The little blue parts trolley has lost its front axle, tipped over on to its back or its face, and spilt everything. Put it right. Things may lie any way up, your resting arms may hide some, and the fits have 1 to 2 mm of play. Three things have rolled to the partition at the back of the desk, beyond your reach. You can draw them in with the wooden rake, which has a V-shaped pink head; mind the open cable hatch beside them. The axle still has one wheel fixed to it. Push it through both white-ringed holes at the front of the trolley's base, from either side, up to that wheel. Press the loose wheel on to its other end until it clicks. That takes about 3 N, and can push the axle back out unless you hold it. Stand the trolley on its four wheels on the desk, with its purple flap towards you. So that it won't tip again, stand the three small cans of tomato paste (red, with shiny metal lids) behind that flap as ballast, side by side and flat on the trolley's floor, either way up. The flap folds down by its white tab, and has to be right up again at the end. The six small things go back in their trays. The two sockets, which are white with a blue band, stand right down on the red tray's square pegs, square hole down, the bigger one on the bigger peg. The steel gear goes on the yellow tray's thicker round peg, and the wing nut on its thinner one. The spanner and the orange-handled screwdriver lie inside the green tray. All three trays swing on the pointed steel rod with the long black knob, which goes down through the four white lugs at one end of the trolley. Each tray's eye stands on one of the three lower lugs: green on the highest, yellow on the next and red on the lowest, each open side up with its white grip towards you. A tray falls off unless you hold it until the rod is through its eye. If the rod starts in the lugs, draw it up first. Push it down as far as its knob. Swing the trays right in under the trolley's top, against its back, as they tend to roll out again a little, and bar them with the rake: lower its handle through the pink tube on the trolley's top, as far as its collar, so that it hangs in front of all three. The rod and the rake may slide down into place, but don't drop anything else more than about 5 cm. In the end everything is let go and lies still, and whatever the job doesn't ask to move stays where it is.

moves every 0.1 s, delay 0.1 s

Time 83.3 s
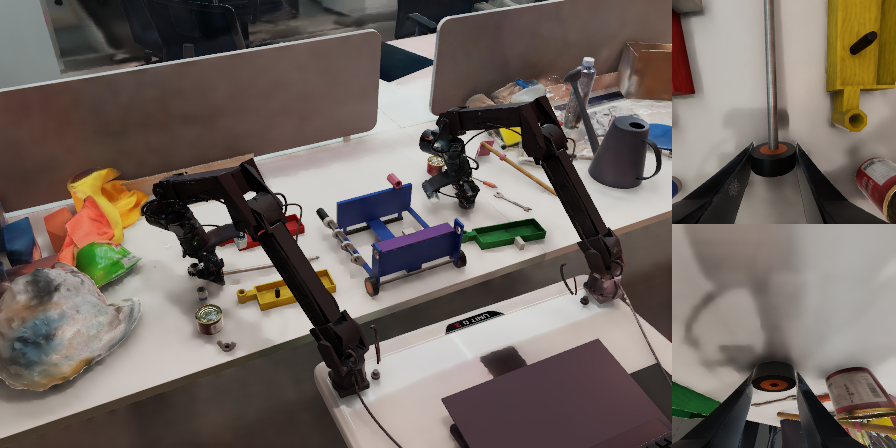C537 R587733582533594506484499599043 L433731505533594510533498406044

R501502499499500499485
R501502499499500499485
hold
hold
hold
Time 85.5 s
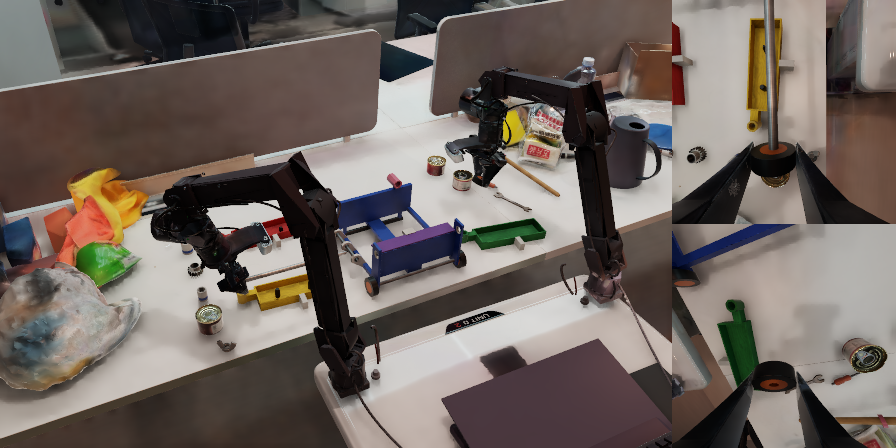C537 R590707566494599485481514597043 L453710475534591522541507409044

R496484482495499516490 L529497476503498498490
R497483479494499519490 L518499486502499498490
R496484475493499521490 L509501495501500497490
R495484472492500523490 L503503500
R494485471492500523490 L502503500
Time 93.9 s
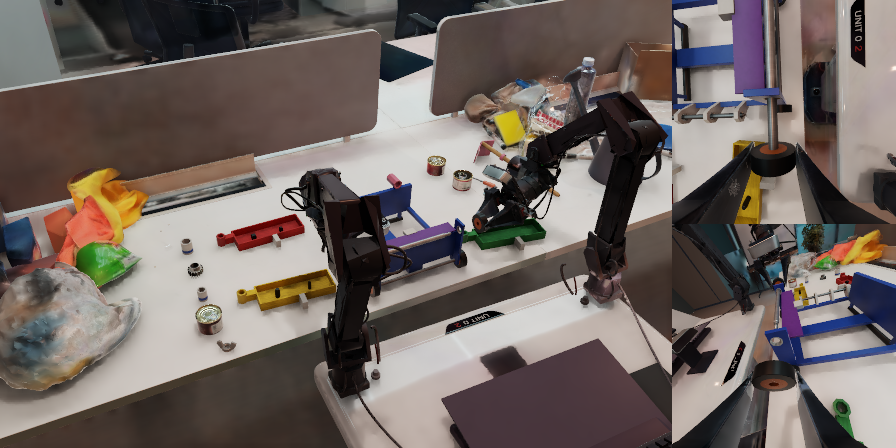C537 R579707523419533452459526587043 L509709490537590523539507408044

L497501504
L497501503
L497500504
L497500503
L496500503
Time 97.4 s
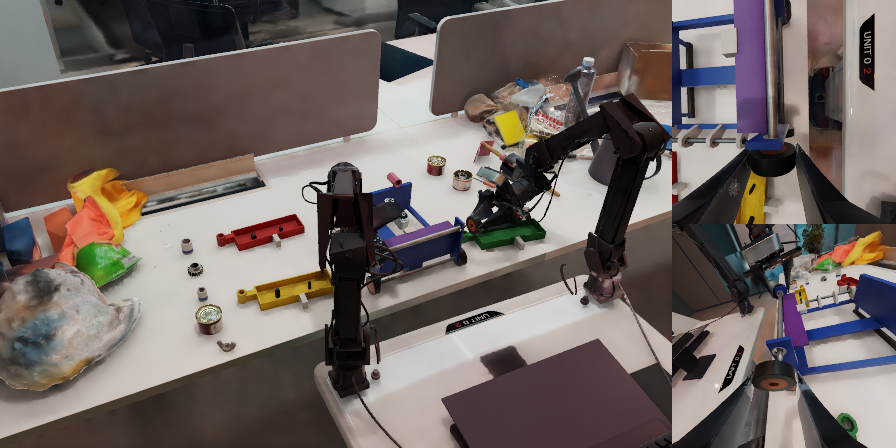C537 R576708522418532452459527587043 L518709497535590525541509409044

L503499498
L503499498
L502499498
L502499498
L502499498
L502499498
L502500498
L502500498
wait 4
R497501501500499501490
R494501501
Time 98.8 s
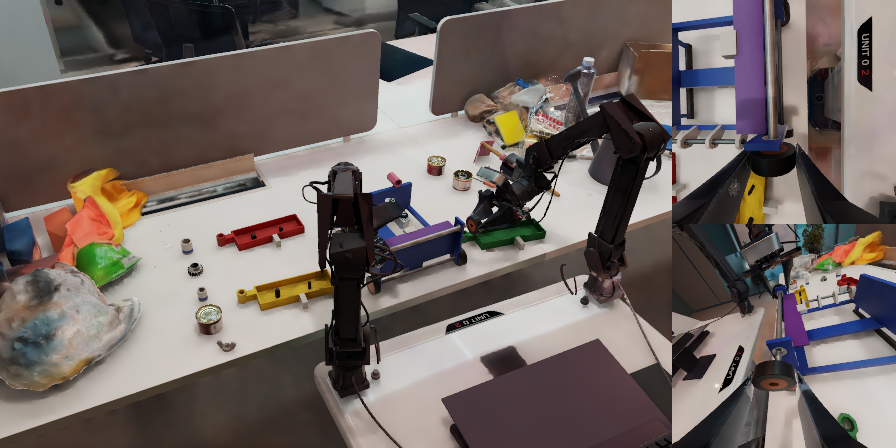C537 R575708521419532452459527587043 L519709496536590525541509409044

R494501502
R497500502
hold
hold
hold
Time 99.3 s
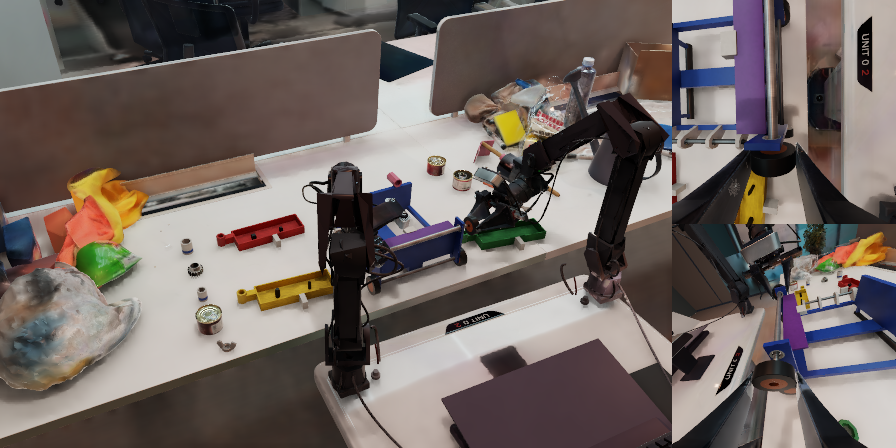C537 R574708522419532451458526587043 L519709496536590525541509409044

R498500500
R496499500
R495500499
R496500498
R496500498
R496500498
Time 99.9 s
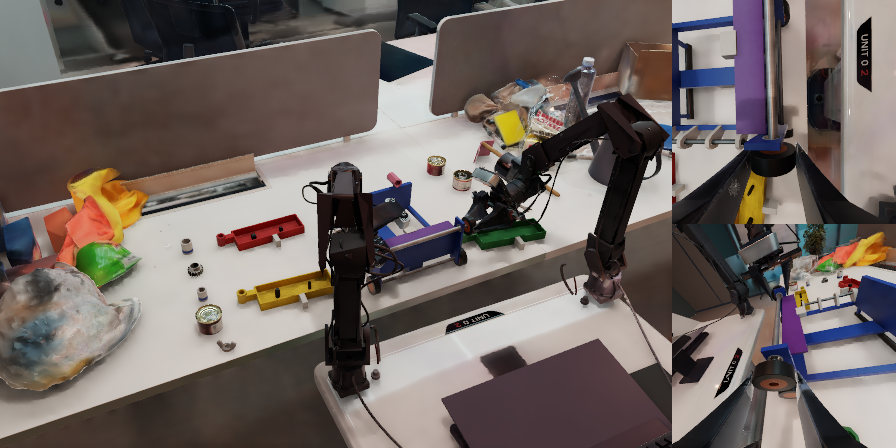C537 R572708521419531451458527587043 L519709496536590525541508409044

R497500499
hold
hold
hold
hold
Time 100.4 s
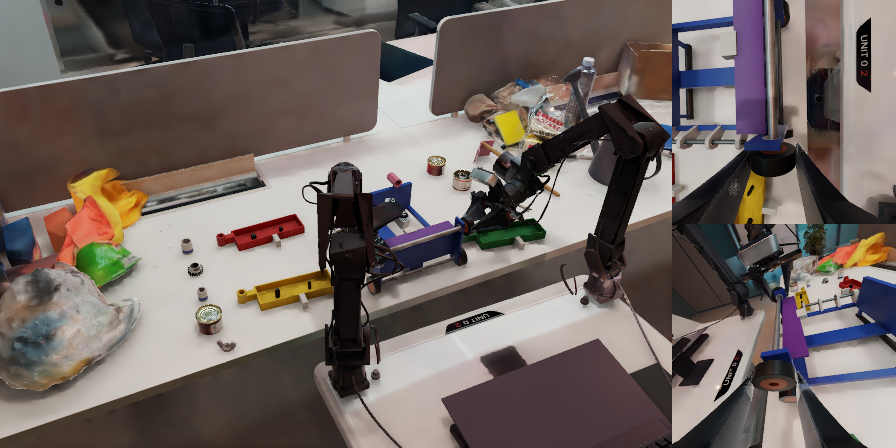C537 R571708521419531451458527587043 L519709496537590525541508409044

hold
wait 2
R498501499
R495501498
R494500497
R493500497
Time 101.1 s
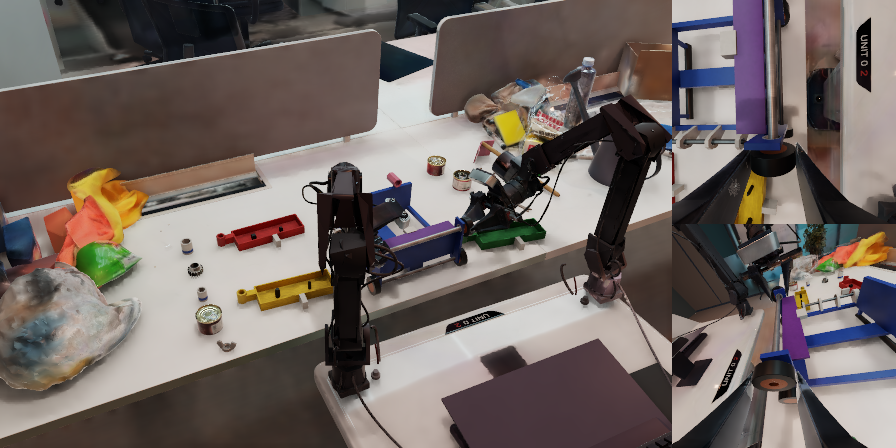C537 R570708520419532451458526587043 L519709496536590524541508409044

R492499496
R493499497
R494499498
R495500498 L502499502
R497500500 L501499502
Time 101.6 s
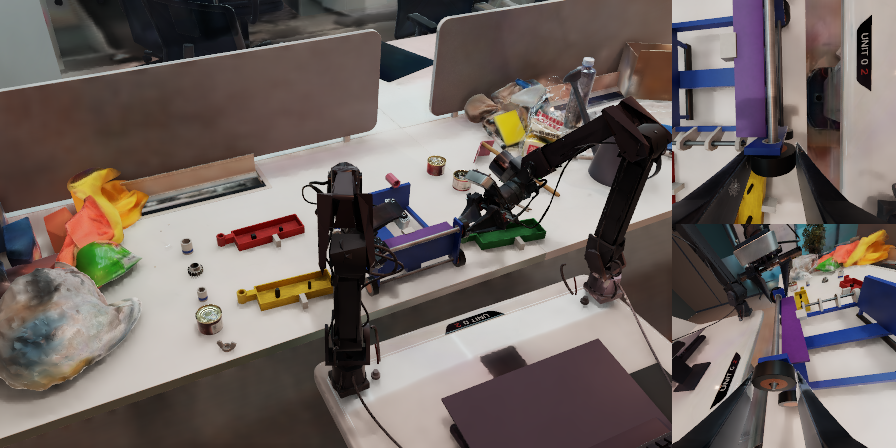C537 R568708519419532452459528587043 L519709496536590524541508409044

R498500500 L502500501
R498500500 L502499501
R498500500 L501499501
R498500499
R498500499 L502499501
R498500500 L501499501
R498500500
R498500500
R498500500
R498500500 L501499501
R498500499 L501499501
R498500499
R499500500500500500519 L501499501500500500519
R501500500500500500519 L501499501500500500519
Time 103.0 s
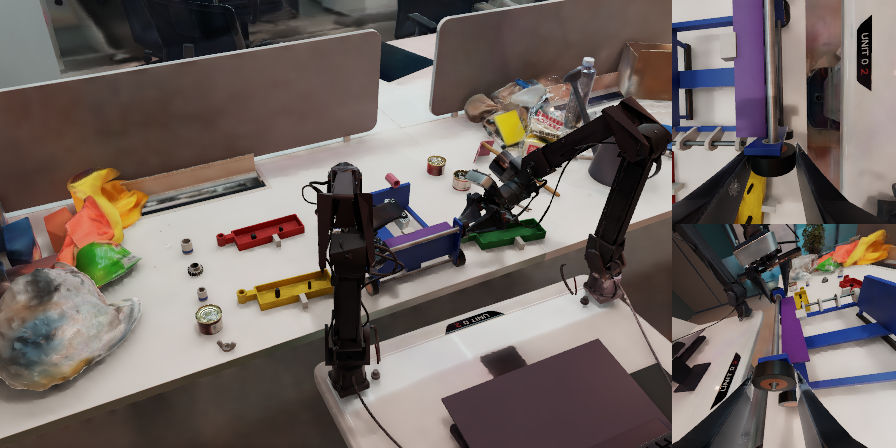C537 R568708519419532451459527587047 L519709496537590524540508409047

R501485500500500500515 L499484500500499501514
R502471501 L493470501500498503500
R504457502499505498500 L493458501497493504500
R507453501498509495500 L493456498494487504500
R513457505497515491500 L493464501491481505500
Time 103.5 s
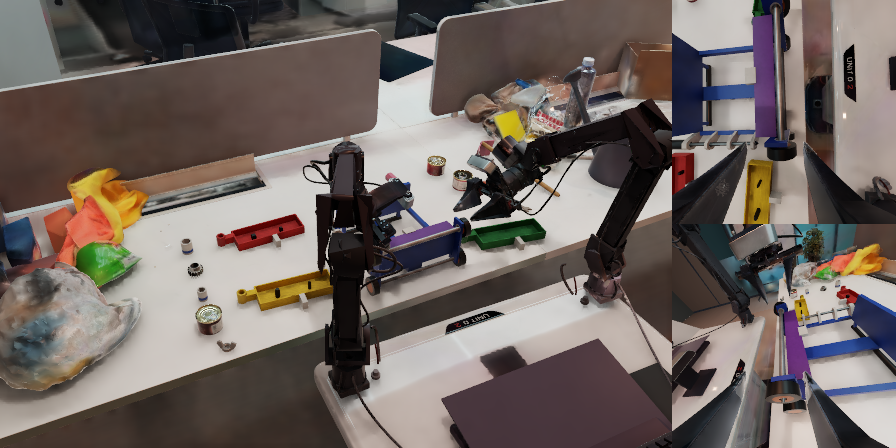C537 R569693519417533455462525589061 L522693498539588526543508410061

R518465509496518489500 L494475505490477506500
R522476511496520488500 L495486509489475506500
R524481511496521488500 L495490511490474506500
R525486512497521489500 L495495513490473506500
R526488513497521489500 L495497514491473506500
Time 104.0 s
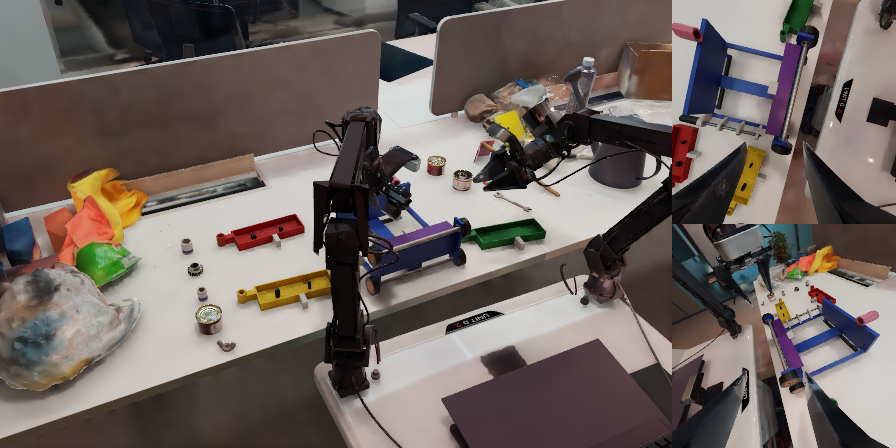C537 R577679524413544480493529595061 L525683503530592525569497428061

R527491513497520489500 L494501514491474506500
R528492513497520489500 L494503514492474507500
R529494513498520489500 L495505515492474507500
R530496513498520489500 L495506516492474507500
R531497513498520489500 L495508516493474506500
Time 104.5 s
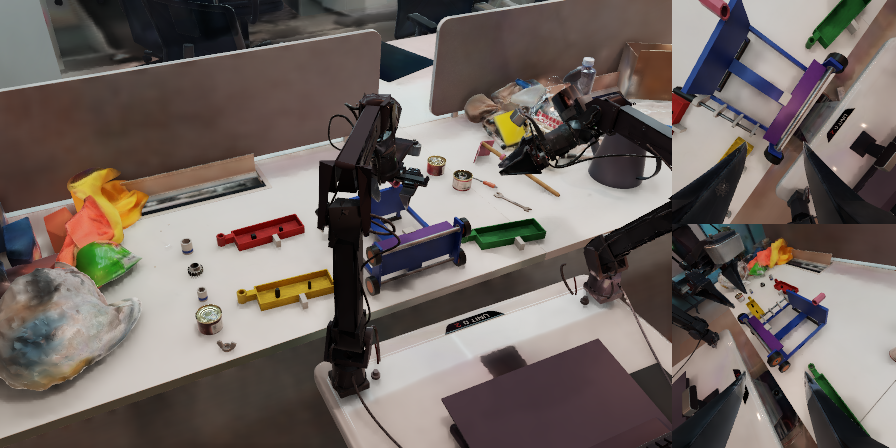C537 R590675530418557506527529592061 L529683511520596521589490456061

R531498513498520490500 L494510515493474507500
R532499513498520490500 L494512515493475507500
R532500513498520490500 L494514516493475507500
R533502514498520490500 L494516516493475507500
R534502514498521490500 L495517515493475507500
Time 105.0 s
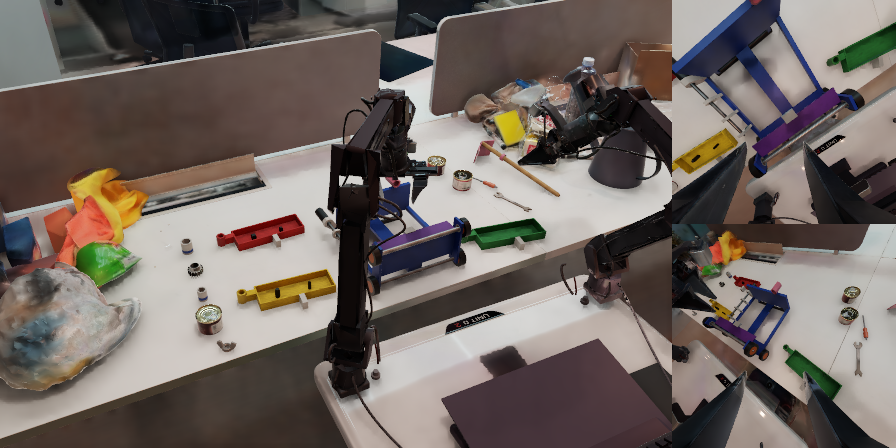C537 R604673537433568529557523579061 L533689519513598514599489490061

R535503514498521490500 L494520515493475507500
R535504514499520490500 L494523514493475507500
R536505514499520490500 L493528514493475508500
R537506514499520489500 L494532514494475508500
R535506513499518491500 L492535512495479508500
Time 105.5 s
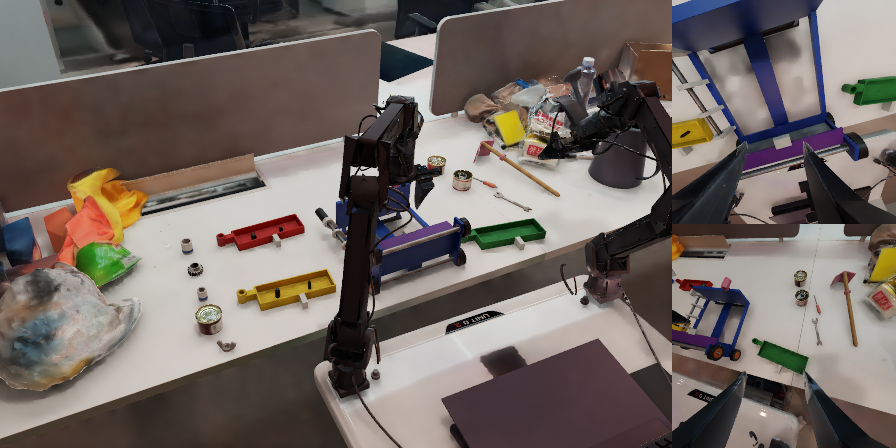C537 R619675544456577547582513556061 L536702525507600503596492525061

R531507512499515492500 L490535510497482507500
R526506510499512494500 L489533507498486507500
R519505507499509495500 L488523505499489507500
R517506507499507496500 L488511504500494507500
R518507507500507496500 L487502502501497506500
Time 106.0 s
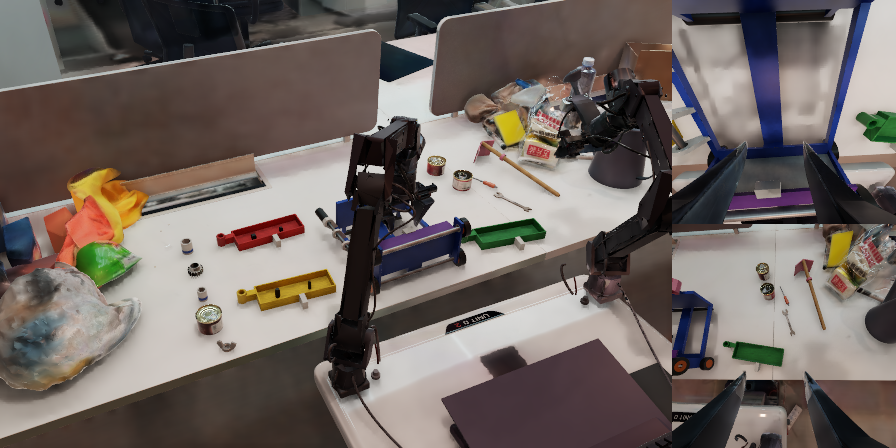C537 R629677548471580552591506541061 L538714528506600499591495542061

R518507507500507496500 L486500501501498507500
R515505506500506496500 L486500501501498507500
R512505505500505497500 L486500500501498507500
R511505504499504498500 L486500500501498507500
R511504503499504498500 L488500500500498505500
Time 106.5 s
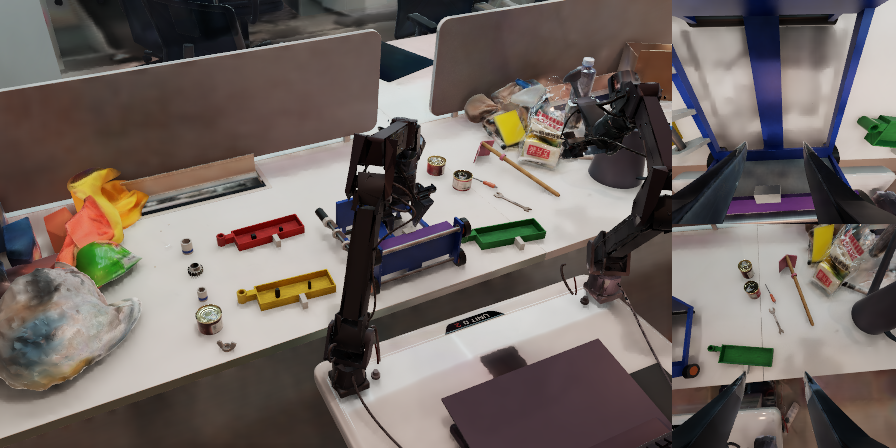C537 R635679551478581554594503533061 L536715528503600500590497543061

R510503503500503497500 L493499500500499503500
R510504503500503497500 L496498499
R509503503500503498500 L498499500
R506502502
R504501501
